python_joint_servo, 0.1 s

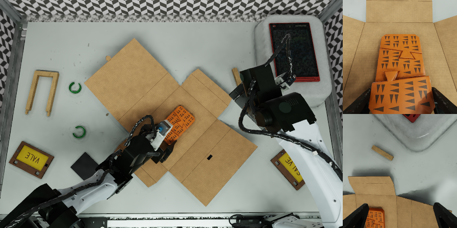R joints 19 94 84 -62 16 63, 360 -232 165, 36 -16 -92, -71 -69 -16, 90. L joints -43 99 32 33 1 1, 294 20 28, 57 -57 -59, -70 -72 2, 76. Camera 155 7 851, 25 -1 -97, -1 -100 1
right.servo_j([0.325, 1.647, 1.472, -1.075, 0.276, 1.107])
right.gripper.move(0.090)
left.servo_j([-0.756, 1.733, 0.550, 0.573, 0.011, 0.012])
left.gripper.move(0.076)

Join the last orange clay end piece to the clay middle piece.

left.servo_j([-0.759, 1.771, 0.546, 0.607, 0.005, 0.013])
left.gripper.move(0.061)
